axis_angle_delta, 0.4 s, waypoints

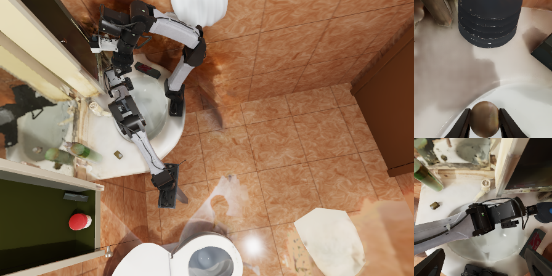R 192 -183 348, 58 14 -81, 22 -97 -1, 92. L 301 -311 23, 23 -66 -71, -93 -36 3, 34. Camera -188 382 1058, 2 -35 -94, -100 -4 0

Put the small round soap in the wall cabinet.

right gripper: 9.2
left position: 0.1 8.1 8.3; rotation: 0.04 0.47 0.88 4.8; gripper: 3.0
